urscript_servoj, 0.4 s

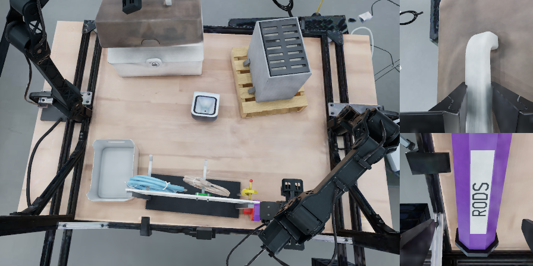R joints 51 118 99 -78 -11 51, -302 -250 98, -2 -22 -97, 100 -3 -1, 77. L joints 55 99 107 -72 16 49, 290 191 275, 18 -48 -86, -98 -8 -17, 21. Camera -307 12 942, 27 2 -96, 5 -100 0
servoj([0.8876, 2.0584, 1.7202, -1.3577, -0.1978, 0.8936]) # right
rq_move(9) # right
servoj([0.9546, 1.7205, 1.8712, -1.2644, 0.2743, 0.8538]) # left
rq_move(189) # left

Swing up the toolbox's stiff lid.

rq_move(6) # right
servoj([1.0328, 1.9221, 2.1671, -1.4859, 0.3932, 0.8895]) # left
rq_move(95) # left
